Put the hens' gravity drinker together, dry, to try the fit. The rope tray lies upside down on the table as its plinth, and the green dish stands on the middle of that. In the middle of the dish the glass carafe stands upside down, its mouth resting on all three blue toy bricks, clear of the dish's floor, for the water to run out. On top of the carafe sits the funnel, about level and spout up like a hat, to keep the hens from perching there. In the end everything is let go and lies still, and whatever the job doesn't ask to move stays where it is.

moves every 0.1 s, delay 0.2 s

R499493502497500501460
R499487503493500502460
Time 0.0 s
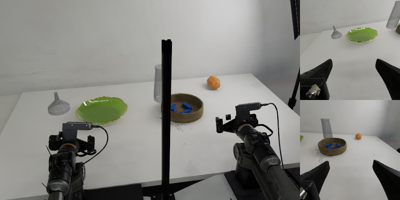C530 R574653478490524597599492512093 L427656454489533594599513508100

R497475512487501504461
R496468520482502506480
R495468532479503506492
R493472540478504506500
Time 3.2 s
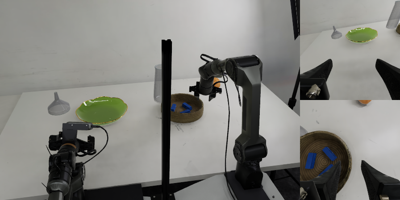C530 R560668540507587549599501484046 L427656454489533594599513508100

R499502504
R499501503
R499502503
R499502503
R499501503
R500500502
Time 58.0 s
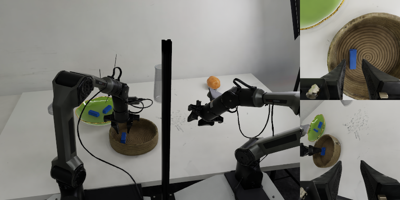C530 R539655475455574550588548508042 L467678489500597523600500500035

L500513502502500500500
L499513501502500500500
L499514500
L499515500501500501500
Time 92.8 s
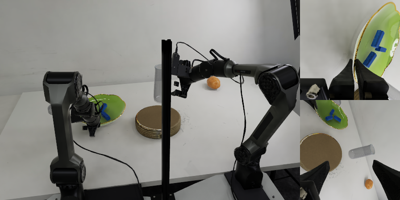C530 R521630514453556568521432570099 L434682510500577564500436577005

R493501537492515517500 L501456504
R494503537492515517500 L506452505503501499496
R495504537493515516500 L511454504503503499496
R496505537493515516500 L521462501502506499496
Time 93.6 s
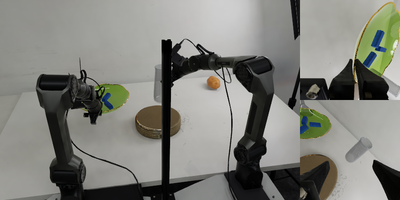C530 R517631537458554573564461566099 L442665509505578563505437578005

R500506525497509511500 L534487498503510500496
R499507525496510512500 L538488496503511499496
R499507525497509511500 L538488495503510499496
R500508526497509511500 L539488493503511499496
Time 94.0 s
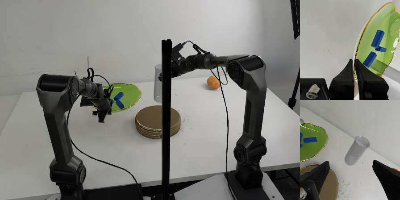C530 R517634546460552575578476558099 L455664507513578561516438576005

R501509527497509512500 L541488491503512499496
R501508525497509511500 L537488492503511499496
R502509525496509512500 L538488490503512499496
R502510526496510513500 L540487487503512498496
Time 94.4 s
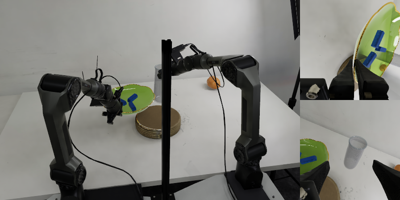C530 R517636553461552576585489551100 L467664503521578559526438574005

R502510524497509511500 L537487488503511498496
R501507516498506508500 L536488486503511498496
R500503509500503503500 L534489485503510498496
R500501505 L532490486503510498496
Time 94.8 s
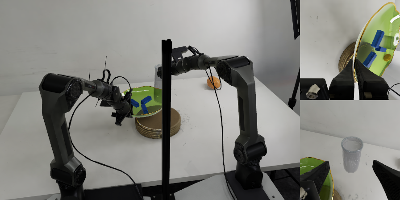C530 R517639559463551577590501543100 L477664499527578556533438571005

R500500503 L524490490503507498496
R499502502 L516496494503505498496
R499502502 L511501497503503498496
R499502502 L509504498503502498496
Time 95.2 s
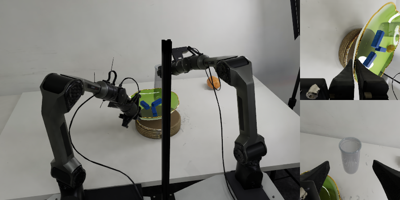C530 R518639560463551578591501542100 L485663494532578554539438567005

R499501501 L509505500503502498496
L508505500502502499496
L507504500
L507504500
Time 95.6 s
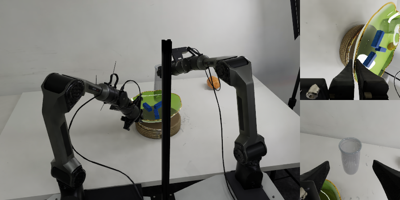C530 R517639560463550578591501542100 L486666493534578554540437566005

L507504501502501498496
L507503501502501498496
L506500502503501499496
L505498502
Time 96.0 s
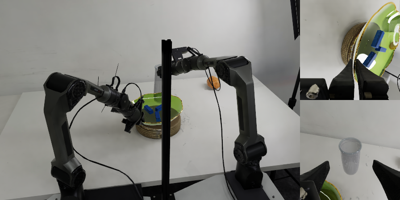C530 R517639560463550578591500542100 L487669493534578553541437566005

L504496502
L503496502
L504496502
L504496502
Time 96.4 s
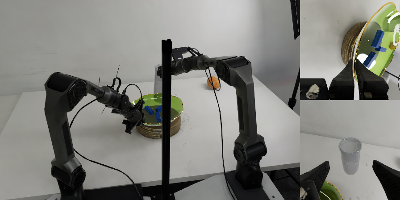C530 R517639560463550578591500542100 L488669493534577553541437566005

L503496502
L502497502
L501498501
hold
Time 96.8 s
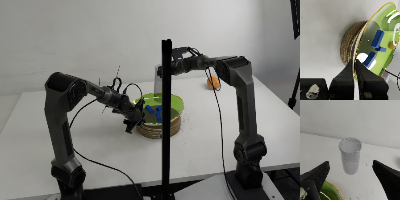C530 R517639560463550578591500542100 L488669493535576554541436565005

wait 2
L501499500498500501496
L501500499497500503496
L501501498496500504496
L500503497495500505496
L499504497496500505496
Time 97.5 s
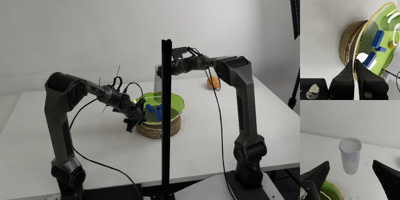C530 R517639560463550578591500542100 L489667493534577554541436565005

L499504497496500504496
R498502504 L499504498497500503514
R497504507 L498503499
R494506514 L498504498
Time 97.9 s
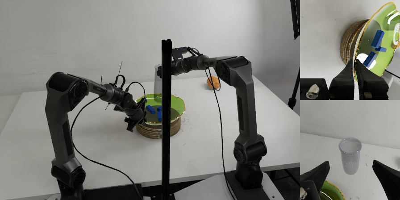C530 R517639560463550578591500542100 L490668493532579552543439567008

R491507519 L497507496498499503493
R490507520 L496507496498499502506
R491508519 L497506497498499502510
R492508517 L493496491498500502507
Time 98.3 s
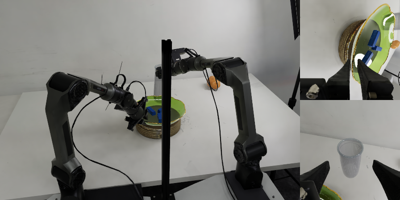C530 R514643567463550579591500542100 L490667493531579552543439566020

R493508515 L489487485
R494508513 L488474481
R495507511 L487464479
R495506509 L488461478
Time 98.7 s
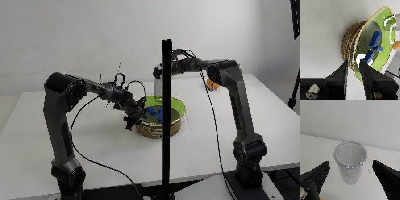C530 R512646572463550579591500542100 L487662490530581551545441567024

R497503505 L492472485
R496504507 L500471498504501496540
R495505511499500501500 L506467510508502494540
R496504508 L511465520515502491540
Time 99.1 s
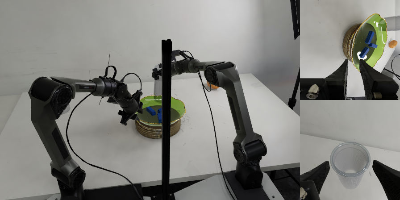C530 R511648575463550579591499543100 L485654486530581551545441567039

R498503503 L513467527520502488540
L513467530523501487529
L510467529524501488512
L507467526524500489500
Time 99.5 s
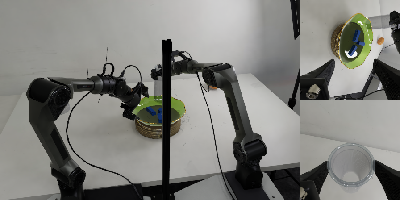C530 R510649577463550578590499543100 L490644494540564565539424552099

L505466524524500489500
L503465521524500489500
L501465519524500489500
L497466517522499491500
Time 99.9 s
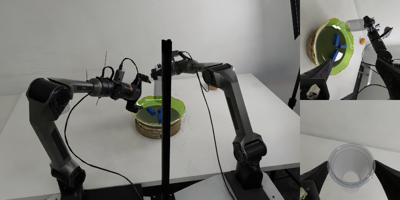C530 R510649576463550578590500543100 L492635500548544576532411532099

L495470513519499492500
L496476509517499494500
L496485506511499496500
L496488504509499497500
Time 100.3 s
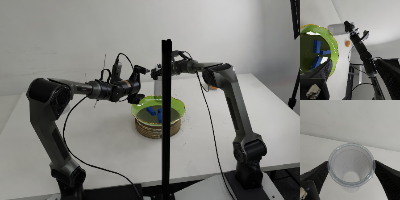C530 R510649576463550578590500543100 L492625505550522584522403512099

L495489503508499497500
L495489503508499497500
L495489503508499497500
L495490503507499497500
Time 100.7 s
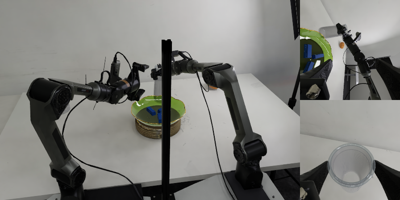C530 R510649576463550578590500543100 L491621506550513585519402503099

L495490502507499498500
L495490502507499498500
L496493502506499499500
L497496501504499499500
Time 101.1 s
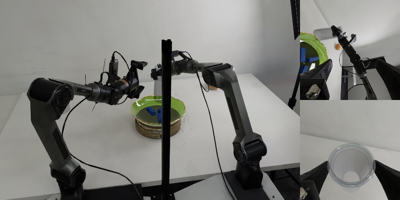C530 R510649576463550578590500543100 L490618506550506586516401497099

L497499501
L498500501
L498500501
L497500501
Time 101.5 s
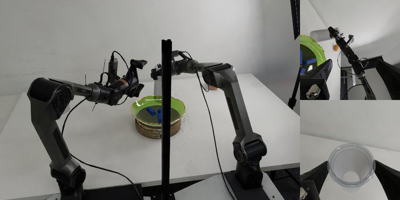C530 R510649576463550578590500543100 L490617507550503587516401494099

L498500501
L498500500
hold
hold
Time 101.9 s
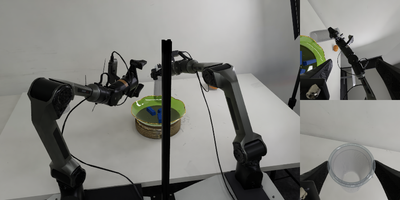C530 R510649576463550578590500543100 L490617507550502587516401494099

hold
hold
R500500500500500500481
R500500500500500500481
R500500500500500500491
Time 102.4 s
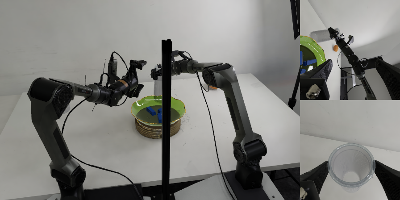C530 R510649576463550578590500543090 L490617507550503587516401494099

hold
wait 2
R500500500500500500491
R500500500500500500491
hold
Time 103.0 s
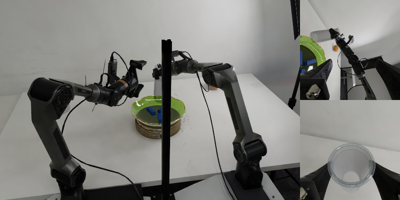C530 R510649576463550578590500543075 L489617507550503587516401494099

hold
hold
hold
R500500500500500500483
R500500500500500500483
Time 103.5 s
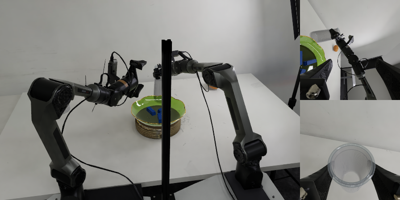C530 R510649576463550578590500543072 L489617507550503587516401494099

R500500500500500500486
R500500500500500500485
R500500500500500500486
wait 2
R500489500
R500478500
R500461499501500502490
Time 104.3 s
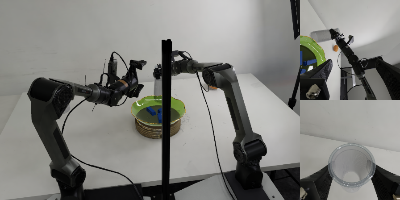C530 R510649576463551578590500543071 L489617507550503587516401494099

R500443499502501504490
R499434499504502508490
R498425499507504512490
R498427499510506517490
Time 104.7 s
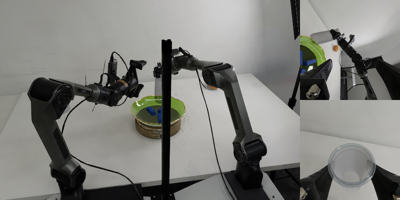C530 R510647574464559573590502543071 L489617507550503587516401494099

R497432497510508521490
R497443494509509524490
R498452493509509526490
R498456491509508527490
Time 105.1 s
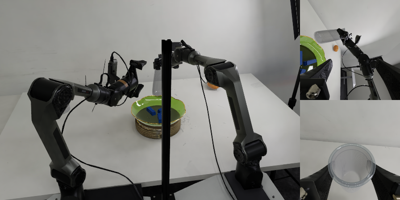C530 R511637573463554576593516534071 L489617507550503587516401494099

R498455490509508528490
R499453489509508529490
R499451487510508530490
R500450486510508531490
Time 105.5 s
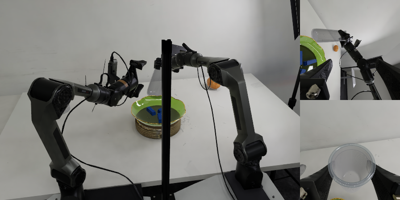C530 R511637567460547578589538523071 L489617507550503587516401494099

R501451485509508531490
R503451484509508532490
R504452483509507532490
R505453481509505531490
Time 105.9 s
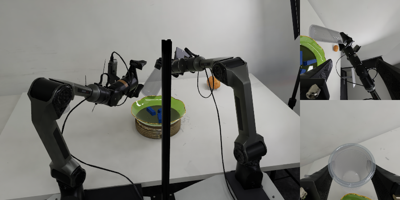C530 R512636562458539581581557514071 L489617507550503587516401494099

R504454480509505531490
R504454478509504531490
R505454476508504532490
R507454475508503533490
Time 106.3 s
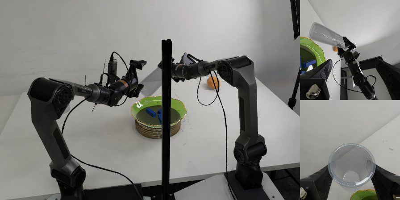C530 R514635553455530584563577507071 L489617507550503587516401494099

R508454475508503533490
R509454474508503534490
R509455473508502533490
R511456471508501534490
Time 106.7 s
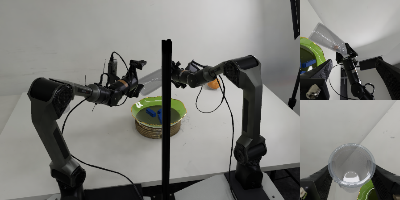C530 R517634545453522586545589501071 L489617507550503587516401494099

R512456470508501534490
R512457471508501532490
R510457474508500529490
R509458478509500527490
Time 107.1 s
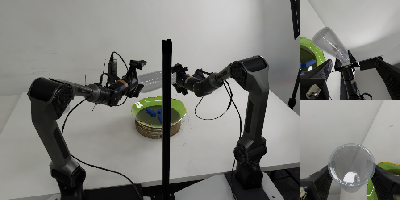C530 R521633535452513587521598497071 L489617507550503587516401494099

R506459487509500521490
R505460490509500519490
R505461490509500518490
R505462489509500518490
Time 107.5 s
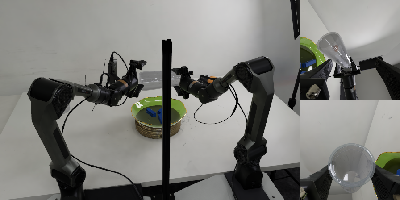C530 R524632529451508587507600495071 L489617507550503587516401494099

R505462490509500518490
R505462491509500517490
R505463492509500517490
R505463491509500517490
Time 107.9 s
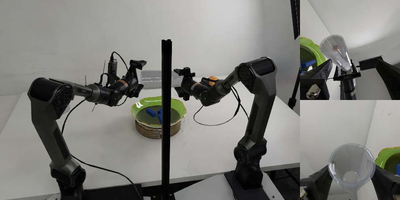C530 R525632526450505587500600494071 L489617507550503587516401494099

R505463493510500516490
R503463495510500514490
R502463498510500512490
R502463498510500511490
